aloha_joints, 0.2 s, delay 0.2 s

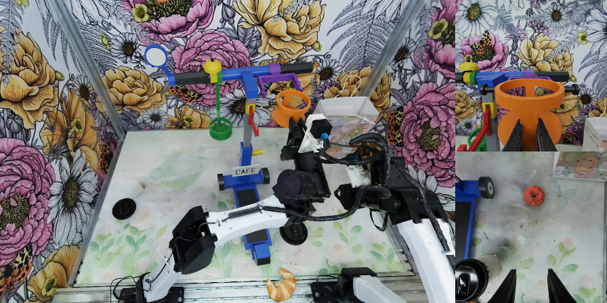R joints -1 55 66 -67 -5 -8, 234 -292 237, 57 9 -82, 15 -99 0, 34. L joints -71 124 115 63 -69 53, 314 -113 461, 95 11 29, 11 -99 -1, 16. Camera -109 72 860, 64 -2 -77, -3 -100 0
[-1.231, 2.162, 2.008, 1.103, -1.205, 0.924, 0.17, -0.016, 0.953, 1.150, -1.170, -0.090, -0.135, 0.36]

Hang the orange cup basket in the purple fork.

[-1.141, 2.202, 2.110, 0.890, -1.171, 0.753, 0.00, -0.016, 0.953, 1.150, -1.170, -0.090, -0.135, 0.36]
